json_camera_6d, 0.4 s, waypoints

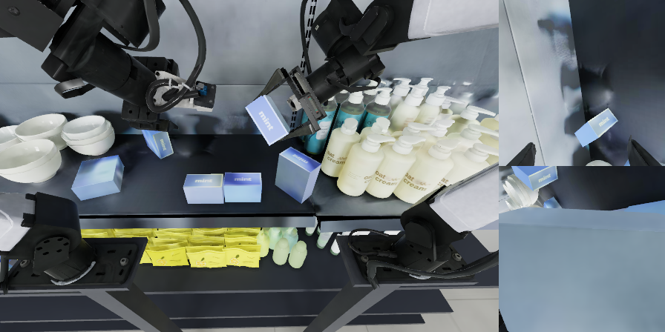R 43 -95 404, -81 49 33, 55 82 14, 84. L -147 -116 399, 19 6 98, -13 99 -3, 71. Camera 404, 1 -75 -66
{"right": {"position": [0.043, -0.095, 0.404], "rotation": [0.205, -0.295, 0.933, 0.552, 0.822, 0.138], "gripper": 0.084}, "left": {"position": [-0.147, -0.116, 0.399], "rotation": [0.973, 0.116, -0.197, -0.125, 0.992, -0.033], "gripper": 0.071}}

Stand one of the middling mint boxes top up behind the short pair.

{"right": {"position": [0.043, -0.095, 0.404], "rotation": [0.204, -0.296, 0.933, 0.551, 0.822, 0.141], "gripper": 0.079}, "left": {"position": [-0.066, -0.115, 0.369], "rotation": [0.810, 0.568, -0.145, -0.539, 0.819, 0.195], "gripper": 0.072}}
